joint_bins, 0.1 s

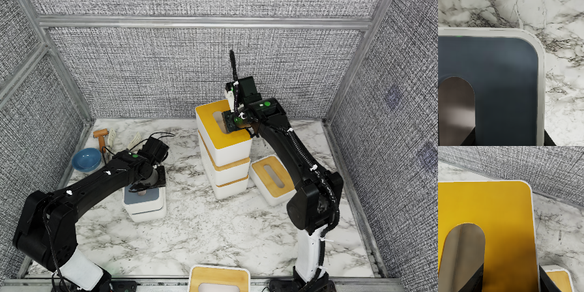R joints 25 113 120 -56 2 3, 474 -95 270, 62 24 -75, 35 -94 -1, 47. L joints -26 93 68 -47 -13 -34, 334 182 107, 37 7 -93, 18 -98 0, 48. Camera -137 -43 881, 63 -1 -77, 0 -100 1

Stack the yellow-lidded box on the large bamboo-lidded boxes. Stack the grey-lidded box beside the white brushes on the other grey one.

128 128 129 127 128 128 75 128 128 128 128 128 128 75
